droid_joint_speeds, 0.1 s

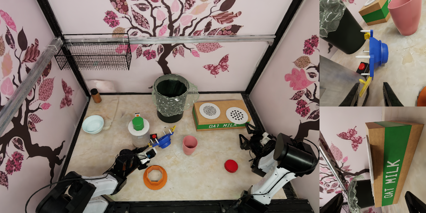R joints -34 109 18 80 -44 87, 362 -401 105, 97 19 -12, -13 4 -99, 91. L joints -32 74 7 45 8 37, 263 118 94, 71 -60 -37, -69 -50 -53, 36. Camera -132 62 905, 65 0 -76, -2 -100 -1

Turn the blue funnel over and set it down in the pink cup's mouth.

[-0.01, -0.01, 0.02, -0.01, -0.01, 0.00, 0.00, 0.00, 0.00, 0.00, 0.00, 0.00, 0.00, 0.61]
